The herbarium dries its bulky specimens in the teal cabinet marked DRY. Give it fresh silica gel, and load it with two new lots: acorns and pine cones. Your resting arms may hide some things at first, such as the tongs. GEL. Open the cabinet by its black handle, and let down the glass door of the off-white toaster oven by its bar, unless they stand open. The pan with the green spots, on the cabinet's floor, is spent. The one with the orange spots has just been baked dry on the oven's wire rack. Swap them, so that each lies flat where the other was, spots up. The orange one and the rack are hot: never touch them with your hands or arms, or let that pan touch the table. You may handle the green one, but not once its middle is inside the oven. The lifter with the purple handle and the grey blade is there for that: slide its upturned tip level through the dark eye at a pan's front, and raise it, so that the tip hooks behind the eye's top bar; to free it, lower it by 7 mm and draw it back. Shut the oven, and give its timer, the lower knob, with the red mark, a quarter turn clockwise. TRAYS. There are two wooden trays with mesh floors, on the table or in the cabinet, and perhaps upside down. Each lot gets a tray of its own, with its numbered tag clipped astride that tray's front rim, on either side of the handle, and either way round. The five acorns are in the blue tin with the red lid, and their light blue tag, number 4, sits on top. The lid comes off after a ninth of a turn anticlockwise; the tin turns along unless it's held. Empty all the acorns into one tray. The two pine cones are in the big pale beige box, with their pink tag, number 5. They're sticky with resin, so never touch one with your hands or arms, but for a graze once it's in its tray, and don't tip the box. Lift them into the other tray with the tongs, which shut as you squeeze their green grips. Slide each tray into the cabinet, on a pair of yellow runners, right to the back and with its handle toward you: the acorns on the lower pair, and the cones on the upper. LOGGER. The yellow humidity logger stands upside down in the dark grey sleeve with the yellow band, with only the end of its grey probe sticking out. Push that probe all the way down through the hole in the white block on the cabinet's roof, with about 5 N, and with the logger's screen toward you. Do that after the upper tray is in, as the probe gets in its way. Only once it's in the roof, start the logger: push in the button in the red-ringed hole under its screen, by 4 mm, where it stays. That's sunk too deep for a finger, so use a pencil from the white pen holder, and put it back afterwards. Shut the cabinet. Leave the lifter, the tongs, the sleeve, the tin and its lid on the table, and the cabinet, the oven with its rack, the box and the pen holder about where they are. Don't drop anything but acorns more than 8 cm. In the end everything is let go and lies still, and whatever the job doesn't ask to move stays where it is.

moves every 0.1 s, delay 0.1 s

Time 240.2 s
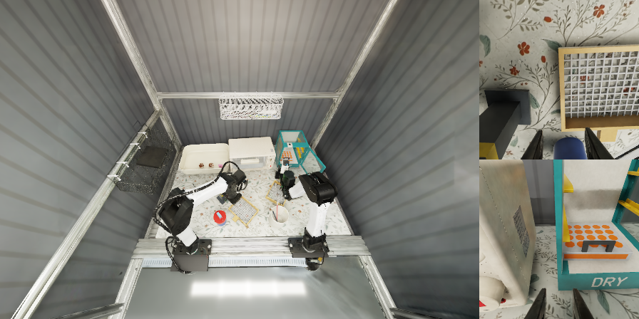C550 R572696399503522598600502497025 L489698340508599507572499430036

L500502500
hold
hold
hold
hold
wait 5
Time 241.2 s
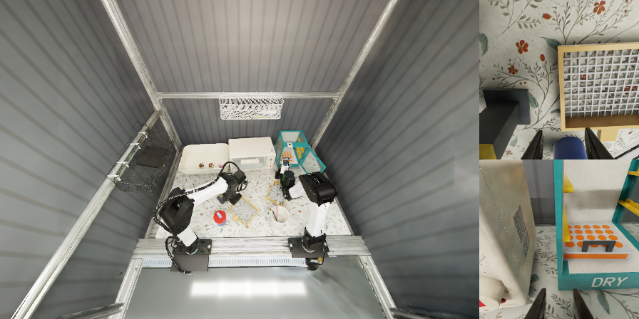C550 R572696399503522598600502497025 L489699340507600506571499430036

hold
L503509502
L506518503
L507525504
L508524505
L509518506
L509514506503500498500
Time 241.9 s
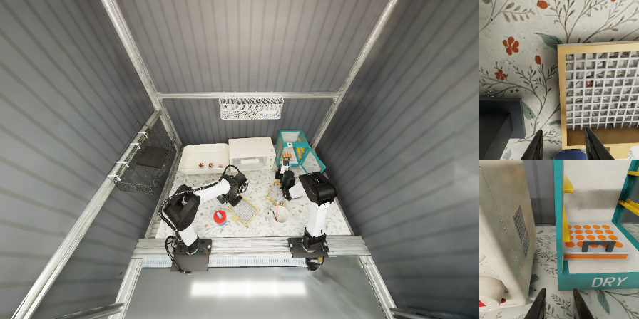C550 R572696399503522598600502497025 L489708340505600504571499430036

L508511506502500498500
L507510504
L506509503
L505506502
L504506502
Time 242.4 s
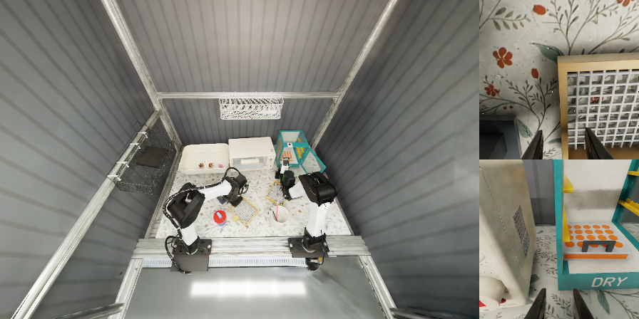C550 R572696399503522598600502497025 L490712341506600505571499430036

L504507502
L504509502
L503507501
L504503502
L504500502
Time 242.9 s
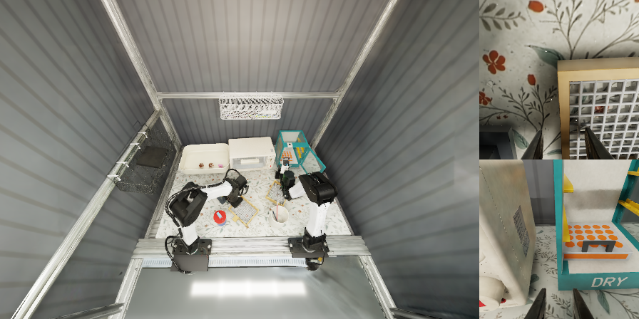C550 R572696399503522598600502497025 L490715341506600505571499430036

L503499502
L503499501
L503499501
L502499501
L502499500
L502499500
hold
L501499500501500500464
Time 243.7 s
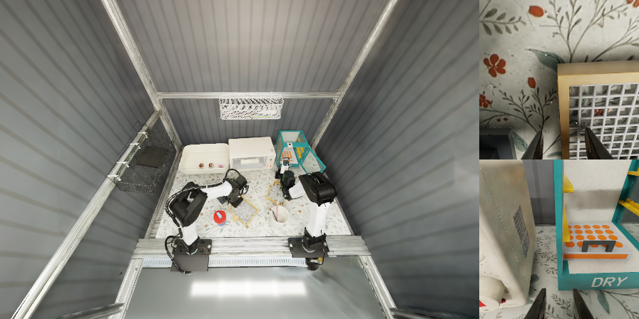C550 R572696399503522598600502497025 L491715341507600505571499430036

L501499500501500500464
L501499501501500500486
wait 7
L499494502500498500496
L499489503500496500496
L500489508500491500496
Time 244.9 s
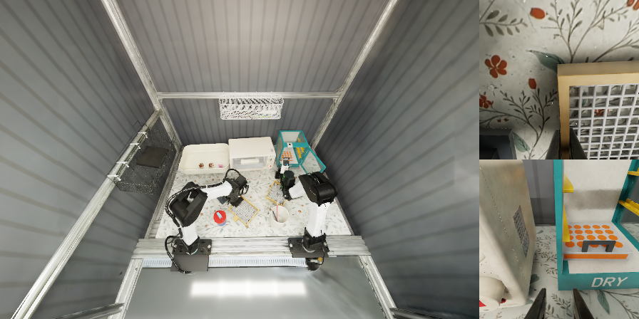C550 R572696399503522598600502497025 L491715342507600506572499430006

L501489512501486499496
L502491514501483499496
L500495514501481500496
L499497515500480500496
L499498515500479501496
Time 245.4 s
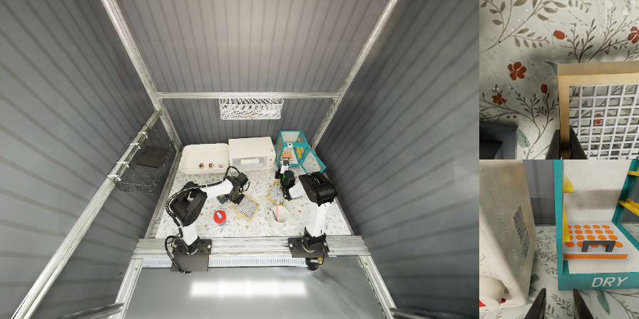C550 R572696399503522598600502497025 L492712345507599508583499444006

L500498515500478501496
L501498515500478501496
L501498515500478500496
L500498515500479500496
L500498514500479501496
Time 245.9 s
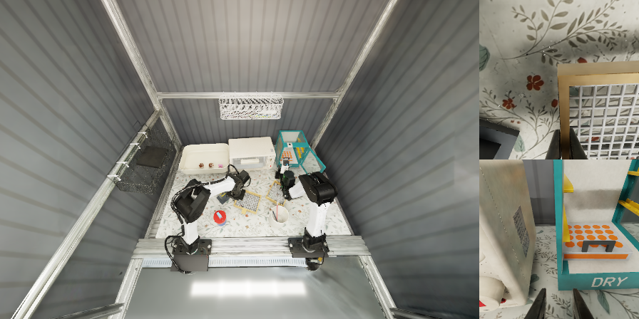C550 R572696399503522598600502497025 L494712350506599510593498463006

L500498513500481501496
L500499511500484501496
L498502507500488501496
L497505505499492501496
L496507505500495501496
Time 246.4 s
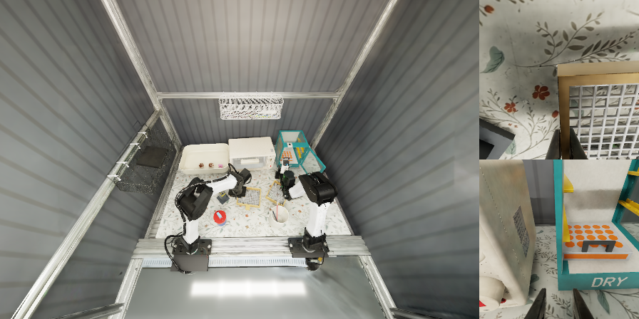C550 R572696399503522598600502497025 L495712353504599511598498481006

L497506505500496501496
L497504505
L496503504
L496502504
L496502504
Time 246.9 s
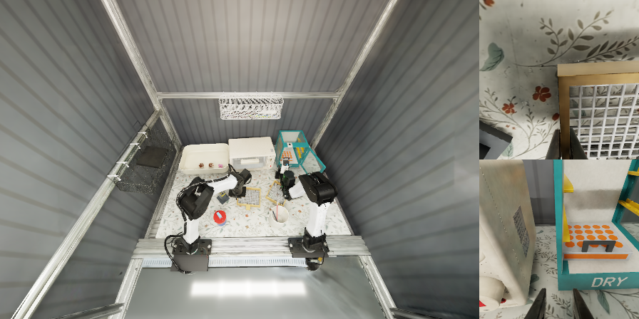C550 R572696399503522598600502497025 L495713353504599510599498484006

L496502504
L498502503
hold
hold
L501498501
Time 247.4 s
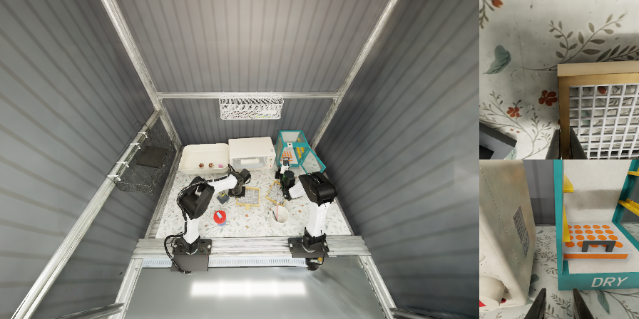C550 R572696399503522598600502497025 L493714354502599510599499486006

L501498501
L501498501
L501498501
L501498501
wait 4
L500500500500501500532
L500500500500501500532
L500500500500501500522
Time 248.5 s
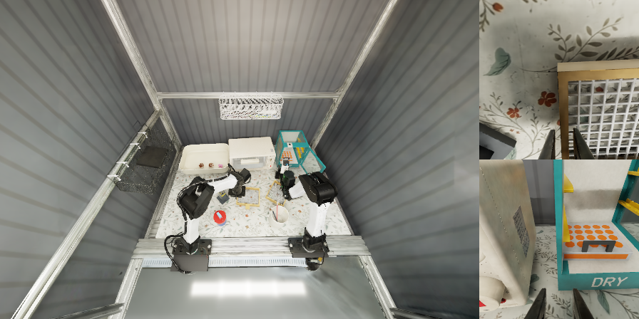C550 R572696399503522598600502497025 L494714354503599511599499486026

hold
hold
hold
R500494494499500499528 L500485499
R501488489499500498528 L500470498
R501487488499499498515 L500468498
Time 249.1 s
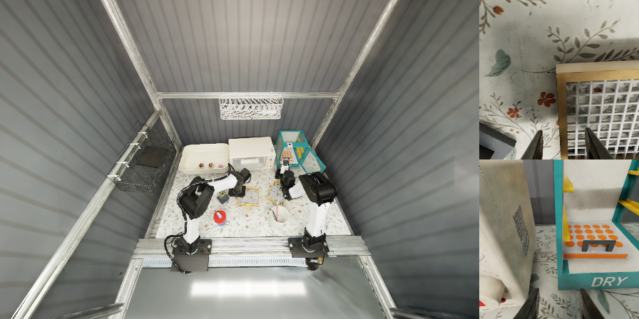C550 R572696399503522597600501497045 L494713354503599511599499486037

R501482487499500498500 L499460495500501501540
R500484486499500497500 L497456492499501501540
R500487485498500497500 L497456491499501502525
R500488485497500496500 L494454490500499502505
R502489485496501495500 L490453489500498503500
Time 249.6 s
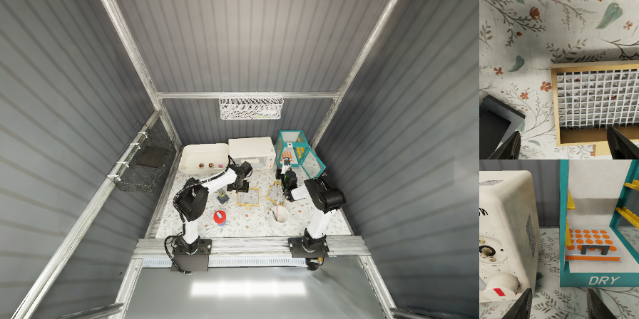C550 R571690395501523597600500499053 L496698356505599513599497486079

R502488484496502495500 L486452489501497504500
R500489483496502493500 L475457491505493505500
R499491482495502492500 L463465491508489506500
R500494484494502492500 L461475491508488507500
R500496485494502492500 L455486493510485508500
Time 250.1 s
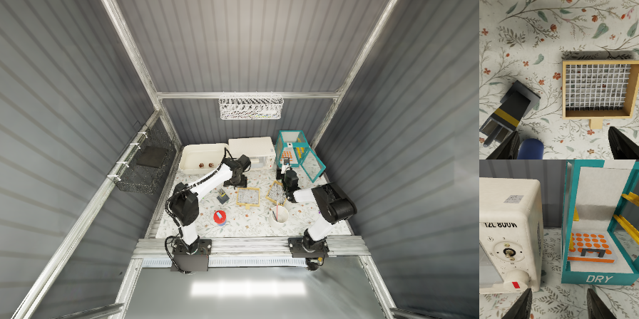C550 R569683390501525597600495500053 L489680355501598522600500492080

R500497485493503491500 L450495495512483509500
R500500488494503492500 L459500496510486507500
R499499489495503491500 L460498501513485506500
R499498491495503491500 L460497504516485505500
R499496493496502492500 L466499503513487505500
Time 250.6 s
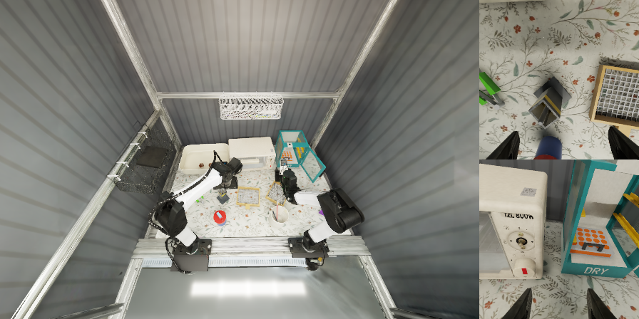C550 R567683386503531595599487501053 L475679353490595531599509507080

R498492495497502493500 L463497503515486505500
R497491496498503492500 L461496505517485505500
R497491497499503493500 L465499502514487505500
R496493497498503493500 L462496503515486505500
R497493498498503492500 L460496505517485506500
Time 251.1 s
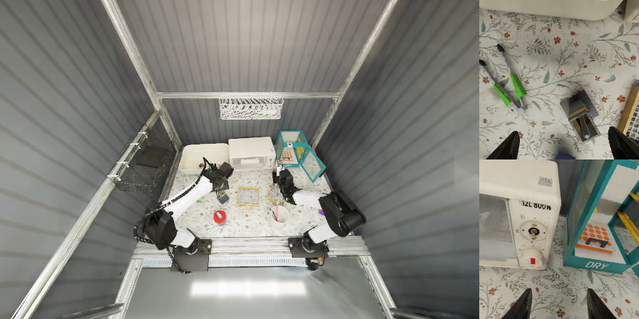C550 R563683384505536593598479503053 L461679353479588542596512524080

R498492498499503494500 L465498503514487505500
R497494499498502493500 L462497502515486506500
R496497500497503492500 L460496503517485506500
R497496501498502493500 L466497502514487505500
R495500503498502492500 L463496502516486506500
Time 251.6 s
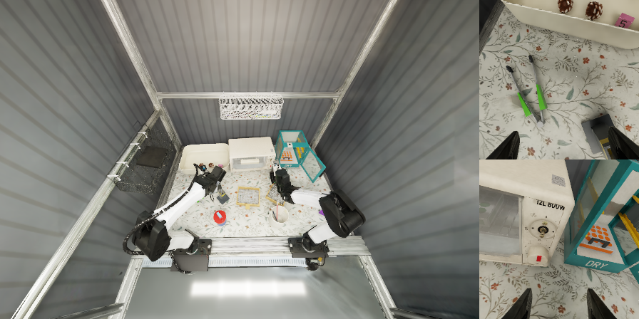C550 R559682383507538592596472504053 L445679352465578551590513542080

R495507504496503491500 L461496504518485506500
R496508503496503492500 L465498501515487505500
R495508506496503492500 L464501502516487506500
R496509508497503492500 L463505504517487506500
R496508508497502493500 L467507502515488506500
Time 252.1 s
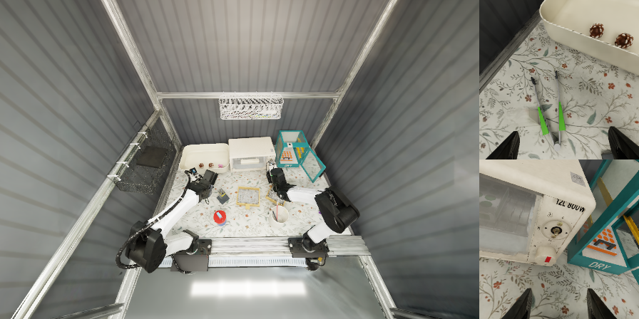C550 R556684385510541591594465505053 L434679352454568556582510556080

R496509508498502493500 L474515503513490505500
R498508509498502494500 L482521506513493505500
R497508511499502495500 L482530504512493504500
R499505508500502496500 L487522504509495504500
R499503507500502496500 L493516506508497502500
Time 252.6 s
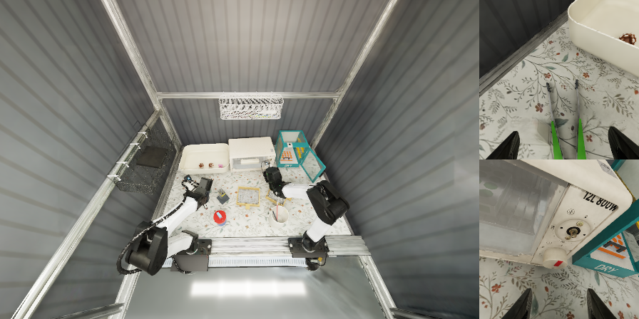C550 R553689388513544589591460507053 L424690351444560557575508566080

R499500507501502497500 L497512508508498502500
R498499508501502498500 L496516504506498502500
R499500507501502498500 L496518501504498502500
R500500506501502498500 L496513500504498502500
R501500505501502498500 L497510501504498502500
